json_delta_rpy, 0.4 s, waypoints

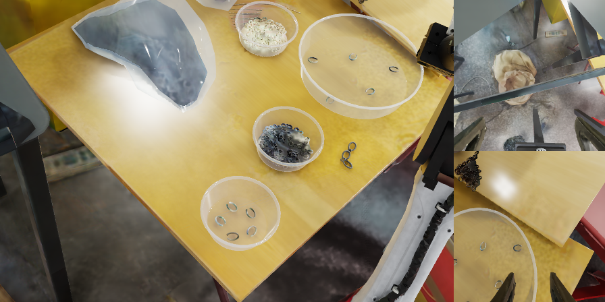R 436 -569 88, 57 -20 -80, -54 -82 -18, 39. L 270 244 312, 46 1 -89, 2 -100 -1, 93. Camera -107 74 835, 50 -27 -83, -32 -94 11

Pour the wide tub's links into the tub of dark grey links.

{"right": {"position": {"x": 4.0, "y": 2.1, "z": -40.7}, "rotation": {"roll": 0.6, "pitch": 1.0, "yaw": -0.5}, "grip": 0.43}}
